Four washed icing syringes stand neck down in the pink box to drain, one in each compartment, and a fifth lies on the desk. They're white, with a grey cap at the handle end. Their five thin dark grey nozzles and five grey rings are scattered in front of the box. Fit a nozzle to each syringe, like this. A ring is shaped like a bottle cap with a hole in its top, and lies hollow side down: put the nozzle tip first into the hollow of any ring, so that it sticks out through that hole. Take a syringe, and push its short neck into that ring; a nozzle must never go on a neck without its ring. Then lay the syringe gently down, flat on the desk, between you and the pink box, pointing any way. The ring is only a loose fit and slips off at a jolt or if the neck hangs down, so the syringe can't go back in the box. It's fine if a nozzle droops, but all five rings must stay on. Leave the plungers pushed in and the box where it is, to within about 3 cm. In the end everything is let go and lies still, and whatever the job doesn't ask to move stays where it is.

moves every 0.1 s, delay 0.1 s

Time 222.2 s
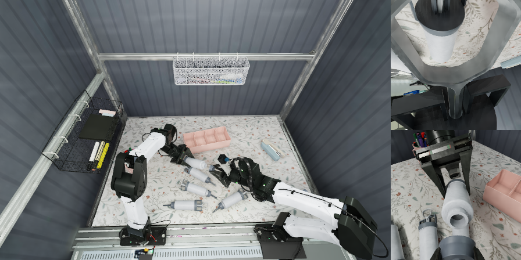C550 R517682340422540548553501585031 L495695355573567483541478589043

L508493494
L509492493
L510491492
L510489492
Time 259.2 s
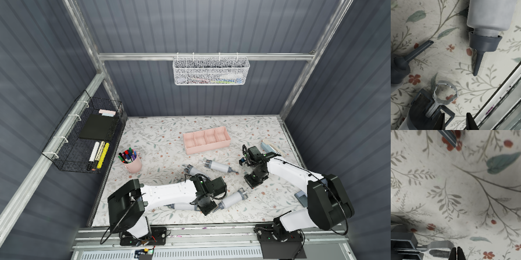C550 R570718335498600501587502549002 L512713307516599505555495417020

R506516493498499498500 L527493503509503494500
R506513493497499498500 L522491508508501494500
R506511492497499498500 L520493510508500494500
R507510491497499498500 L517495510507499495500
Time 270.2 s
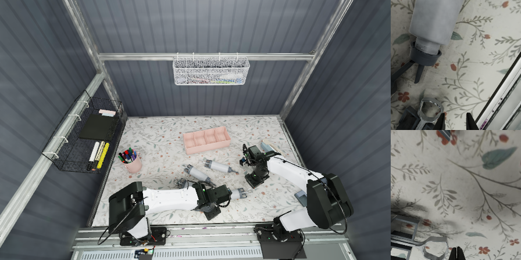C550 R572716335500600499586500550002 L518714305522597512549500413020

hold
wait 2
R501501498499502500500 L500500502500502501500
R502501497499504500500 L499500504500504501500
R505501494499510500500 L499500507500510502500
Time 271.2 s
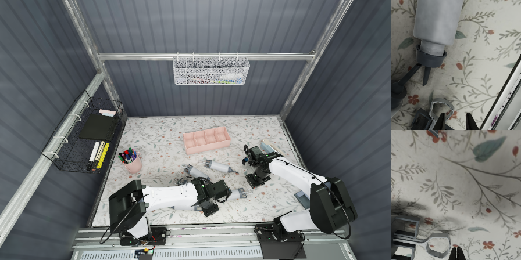C550 R573715333499600500592501538002 L517713309521597510538501407020

R510504490498516499500 L501503517499531508500
R507504493498510499500 L499504516499532508500
R506504495498507499500 L500504516499532508500
R505503496498504499500 L499504516498532508500
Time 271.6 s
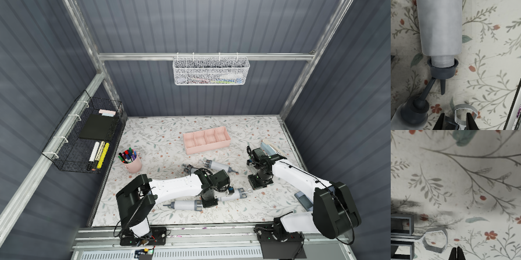C550 R574715331499600500597501525002 L517713315517598505512503401020

R504503497498503499500 L499504516498532508500
R504503497 L498505516498531508500
R504503497 L497506514498531508500
R504503497 L497510511497527507500
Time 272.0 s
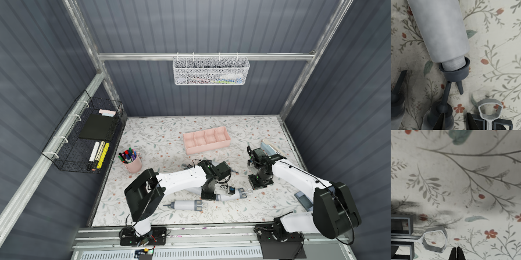C550 R575715331499600500597501523002 L517713321512599501484503401020

R503503497 L497514509497523506500
R502503498 L498519505497516505500
L499522502497511504500
L501521501498507502500
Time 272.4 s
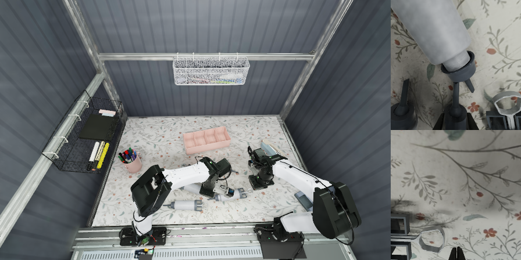C550 R575716331500600499598501522002 L516716324507600499465501406020

L501521501498504501500
L500520500498502501500
L499519500498501502500
L497516500497501502500
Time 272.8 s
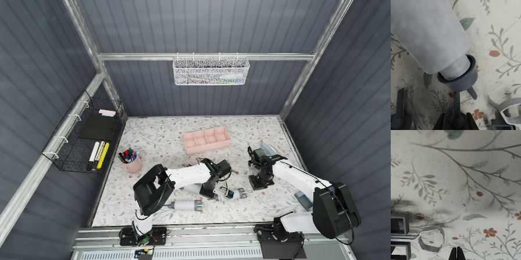C550 R576716330500600498598501522002 L516719324507600499462501408020

L496513500497501502500
L493512501497501502500
L491511501497501502500
L489511501497501502500
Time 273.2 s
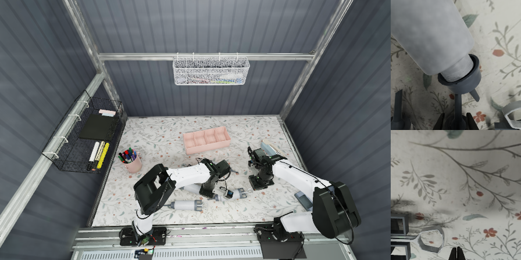C550 R576716330500600498598501522002 L516721325507600499462501408020

L489509502498501502500
L490506502
L490504503
L489503504
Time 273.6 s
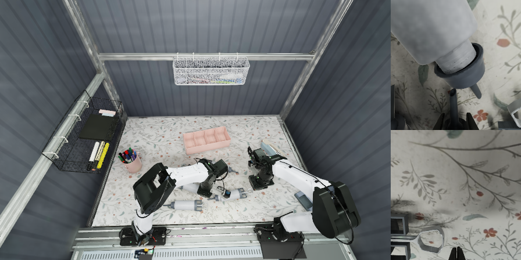C550 R576716330500600498598501522002 L513723326506600498462500407020

L488501504
L490500503
L491499503
L495499501
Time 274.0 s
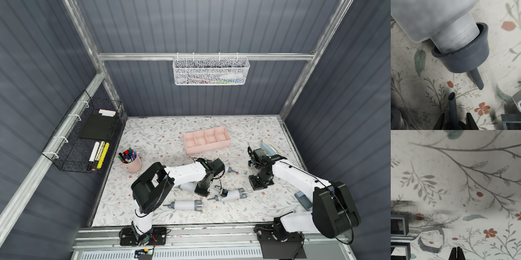C550 R576716330500600498598501522002 L510723327505600498462500407020

L498499500
L501495498
L503491497
L504483497
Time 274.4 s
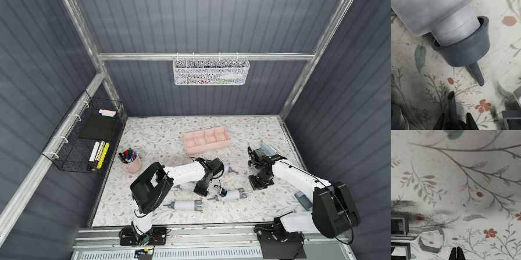C550 R576716331500600498598501522002 L509723328505600498462500407020

L505475497499499499500
L508473496499495497500
L509476493499491496500
L510484489498485494500
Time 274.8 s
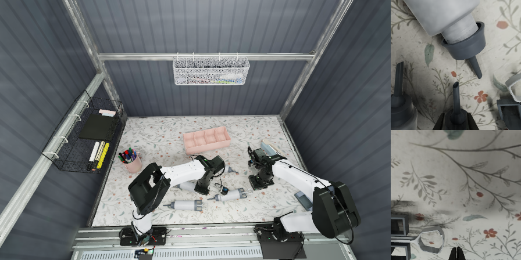C550 R576716331500600498598501522002 L510718328506600499464501407020

L511490487497480493500
L513495486497476491500
L512499485496474491500
L511500489497480492500
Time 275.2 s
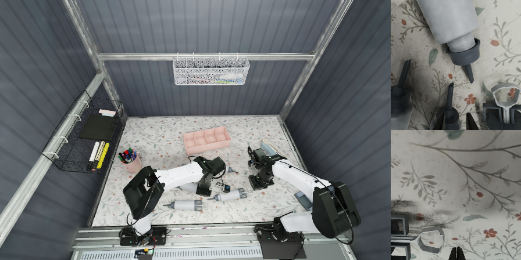C550 R576716331500600498598501522002 L512714324512599500481502402020

L512499492498481492500
L513499493498482492500
L513499492498482492500
L511499494498487494500
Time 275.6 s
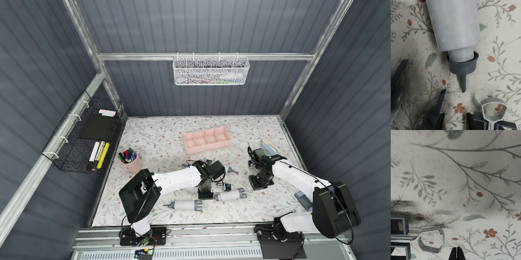C550 R576716331500600498598501522002 L514715321517598501500501400020

L511499495499487494500
L511499495499486493500
L509499495499488494500
L508498497499490495500
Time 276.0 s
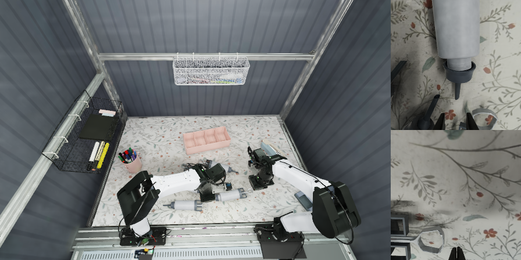C550 R576716331500600498598501522002 L516715319521598503513500401020

L508498499500492495500
L506499499500494496500
L505499499500496497500
L505499500
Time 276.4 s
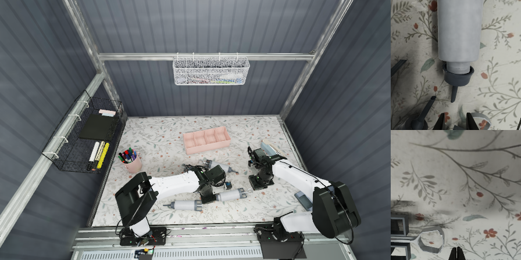C550 R576716331500600498598501522002 L517715319524597504520499402020

L505499500
L504499500
L503499500
hold
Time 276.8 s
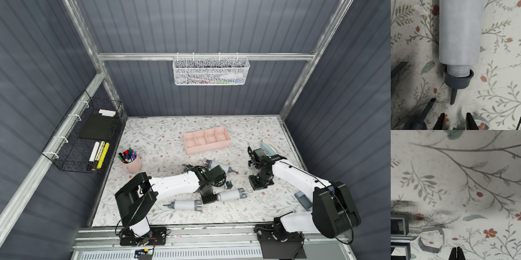C550 R576716331500600498598501522002 L518715319525597505522499402020

hold
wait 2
L501502499
R500501501 L502505499
R501506502 L503512499
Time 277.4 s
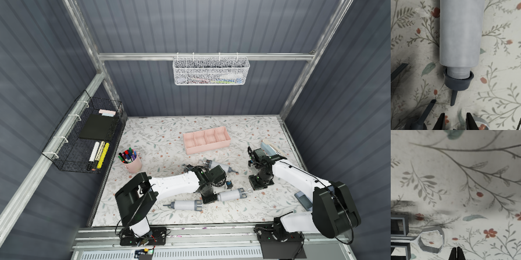C550 R576716331500600498598501522002 L519715319526596505522499402020

R501510503 L504518500
R501509502 L503517500
R500509503 L503520501
R499509504 L502521501
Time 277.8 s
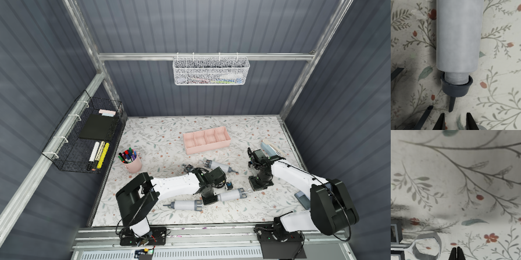C550 R576719330500600497598501521002 L520717319527596506522500402020

R499511503 L501522500
R499510503 L500521500
R499509504 L501519500
R499508504 L501518501
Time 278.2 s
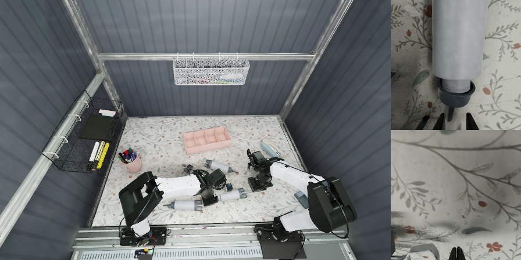C550 R576722330500600497598501521002 L520721319527596506522500402020

R499507503 L501516501
R499504503 L501514500
R499502503 L502512500
R499501502 L502511500499500503500
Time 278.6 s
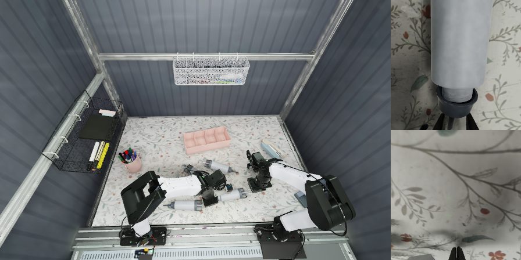C550 R576724331500600497598501521002 L521723319528596506522500402020

L501511500499500503500
L501509501
L501507502
L501507502
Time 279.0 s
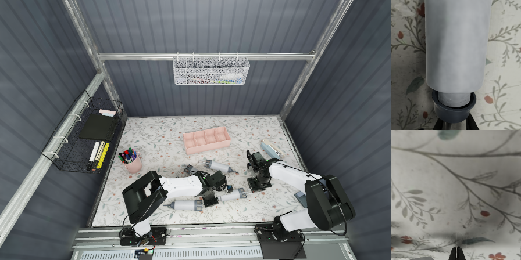C550 R576724331500600498598501521002 L521724318527596505521499402020

L501507502
L502505502
L502501503
L503498503
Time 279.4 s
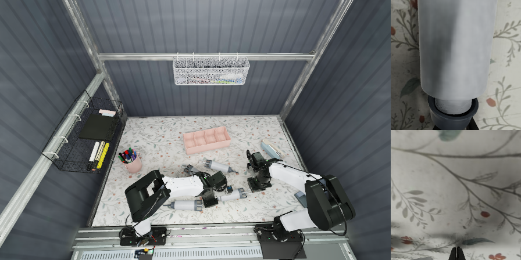C550 R576724331500600498598501522002 L520726318525597504521499402020

L502498502
hold
hold
hold
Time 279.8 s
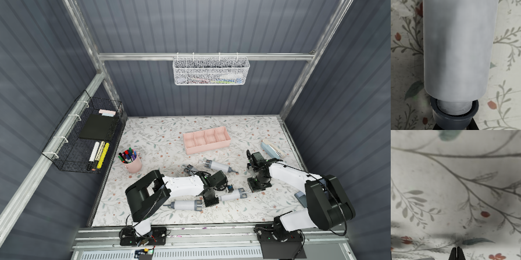C550 R576724331500600498598501522002 L521725319526596505522499402020

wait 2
L500500500
L502500500
L504499501
L505499501
L506498501
L505499500
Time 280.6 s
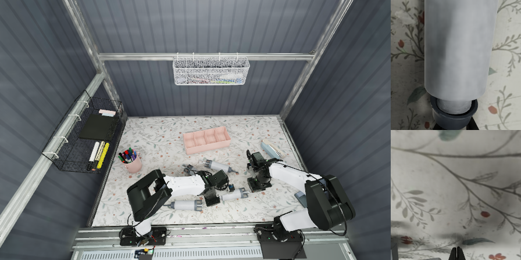C550 R576724331500600498598501522002 L523725319526596505522500402020

L506499500
L508498501
L508498501
L509498502
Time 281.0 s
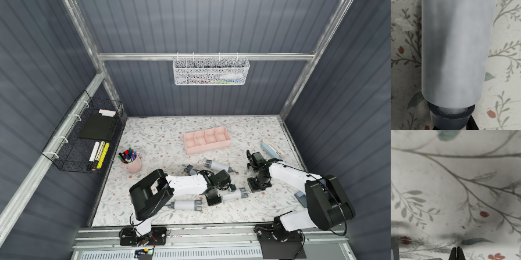C550 R576724331500600498598500522002 L525725320525597505522499402020

L507499501
L509498501
L511497502
L513497503
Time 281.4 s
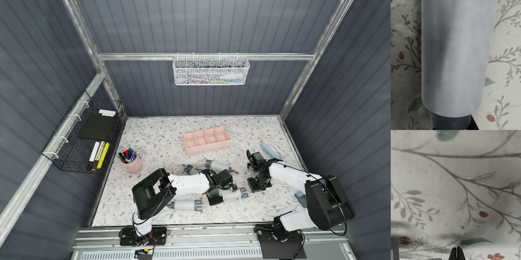C550 R576724331500600499598500522002 L525725320523597504522499402020

L515496503501501497500
L517496504501501496500
L500500500500500500500
hold
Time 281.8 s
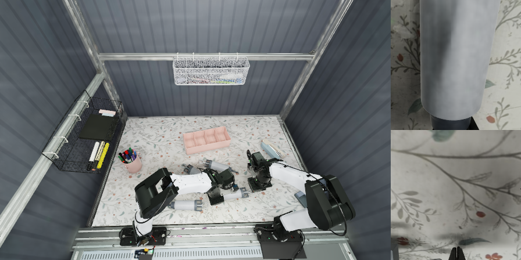C550 R577724331501600499598499521002 L526725320520598504522499402020

R498500500
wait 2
L501501500
L501501500
L502501501
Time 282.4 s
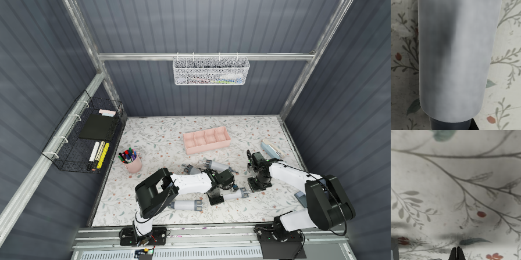C550 R577724331501600499598500521002 L526725320520598503522499402020

L502501501
L502501501
L502501500
L501501500
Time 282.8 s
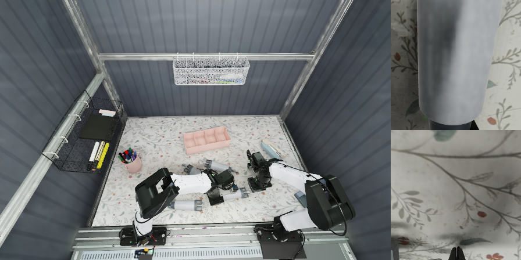C550 R577725331500600498598500521002 L526726320520598504522499402020

L500501500
L499500500
R501500501 L499499500
R503499502 L498498500
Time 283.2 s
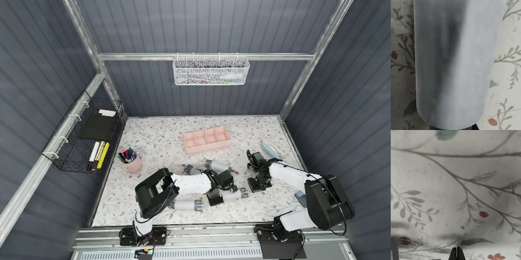C550 R576725331500600498598501521002 L525727320520598504522499402020

R506499502 L498497500
R508499503 L497496501
R510500503 L495496501
R511499503502499497500 L494495500
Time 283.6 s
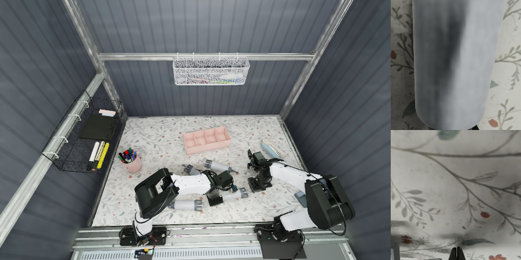C550 R576725331497600497598503521002 L525727320521598504522499402020

R510497503502499496500 L493493499
R509495502502499496500 L492491499
R509489502502500496500 L492487499
R510482502502500496500 L491483499
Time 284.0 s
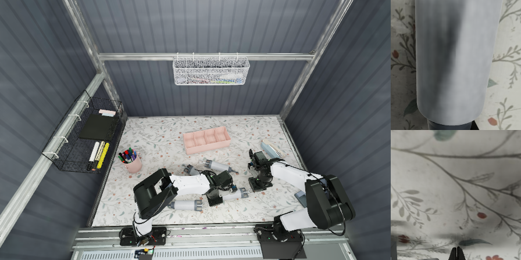C550 R577725331497600497597504522002 L525726320522597505522500402020

R510472504502500496500 L491478499
R510465506503500496500 L492473499498501503500
R509464506504500496500 L491466501499500502500
R508465502503499496500 L490462503499498501500
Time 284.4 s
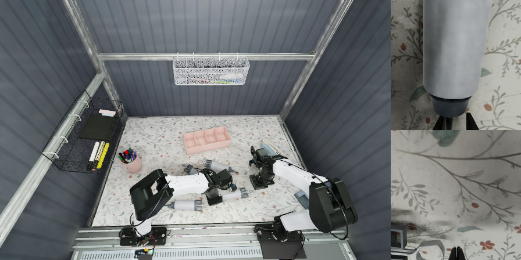C550 R577718333496600498597504522002 L524722319522598504522500402020

R506468502503497496500 L476462506499493502500
R504468504504496497500 L465464509498489502500
R503471506505495497500 L457469512498485503500
R502473506505495497500 L453474512498482503500
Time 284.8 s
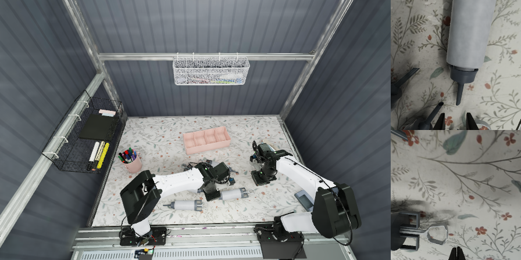C550 R577710334496600500597504524002 L520711322523597507529500404020

R501476505505495497500 L451481509497482504500
R500477505506495497500 L449486507496482505500
R500476506506496498500 L449486508496482505500
R500475507507496498500 L450485508497482505500
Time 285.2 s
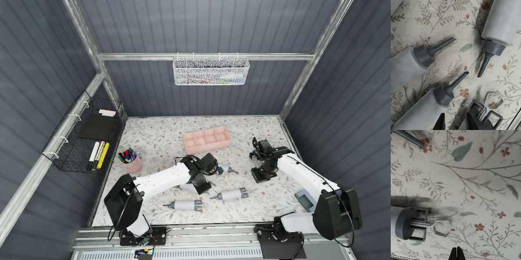C550 R575704336495600503596504529002 L508704328523597510546499411020

R500475508507496498500 L450484507497482504500
R499475508507495498500 L450485506497482504500
R499476507507495498500 L450486506496482504500
R499475508507496498500 L450486506496483504500
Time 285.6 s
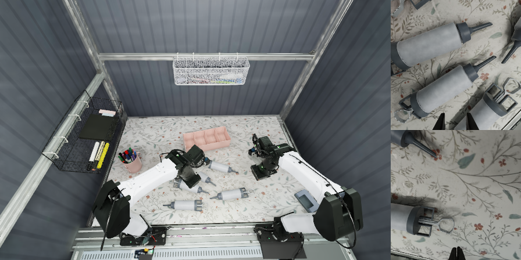C550 R574699338493600506594504533002 L495698333520597515563499422020

R499476507507496498500 L451486505496483504500
R500475508507496498500 L453484505496483504500
R500476507507496498500 L456481506497483503500
R500477507507496498500 L460480506498485502500
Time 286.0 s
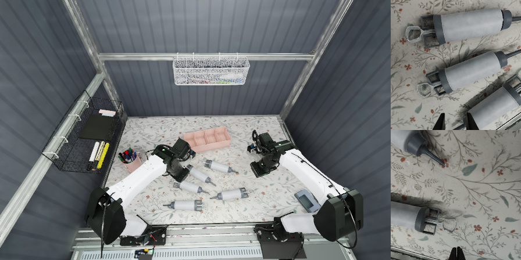C550 R572694340492599510593504537002 L481694338515598516577498436020

R500480506506496498500 L465480505498487502500
R501482505506497498500 L470483502498489502500
R502485504505498497500 L480487499498494502500
R503487504505498497500 L483489497498495502500
